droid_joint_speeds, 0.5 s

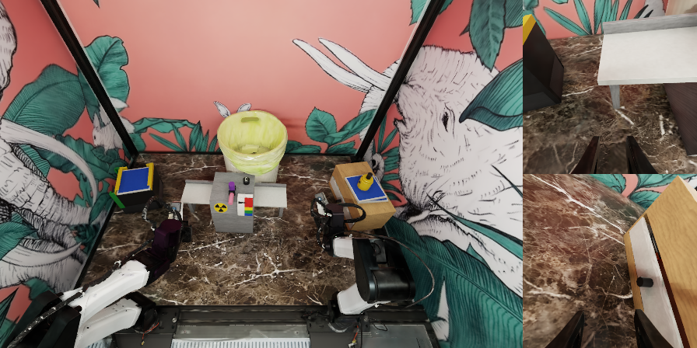R joints 2 88 24 32 12 -24, 375 -331 67, 83 -19 -52, 8 -89 45, 47. L joints -27 60 18 13 -27 -7, 306 232 117, 89 4 -45, -1 -99 -11, 26. Camera -122 -35 904, 63 -3 -77, -1 -100 3

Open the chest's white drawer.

[-0.01, 0.02, 0.05, -0.07, 0.05, -0.35, 0.51, -0.56, -0.07, 0.25, -0.52, -0.39, -0.41, 0.74]
